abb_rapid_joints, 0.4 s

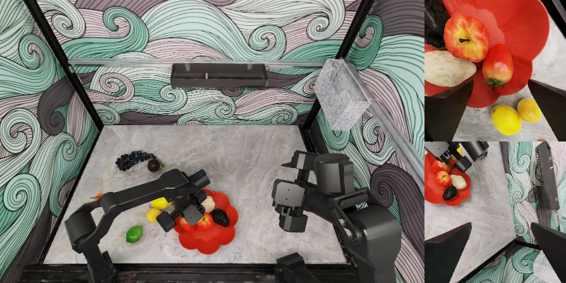R joints 16 51 94 -84 -5 -68, 164 -242 381, 70 29 -65, 71 -19 68, 86. L joints -53 102 78 -65 0 84, 198 46 86, 0 0 -100, -69 73 0, 80. Camera -128 -56 894, 65 0 -76, -1 -100 0
T_ROB_R: MoveAbsJ [16.1,51.2,94.3,-83.9,-5.2,-67.5], vmax, fine, tool0;
T_ROB_R: g_MoveTo 86.0;
T_ROB_L: MoveAbsJ [-52.6,102.4,77.9,-65.4,-0.1,83.8], vmax, fine, tool0;
T_ROB_L: g_MoveTo 80.2;

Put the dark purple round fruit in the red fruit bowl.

T_ROB_R: g_MoveTo 85.5;
T_ROB_L: MoveAbsJ [-52.6,102.0,79.8,-67.7,-0.1,83.8], vmax, fine, tool0;
T_ROB_L: g_MoveTo 86.0;
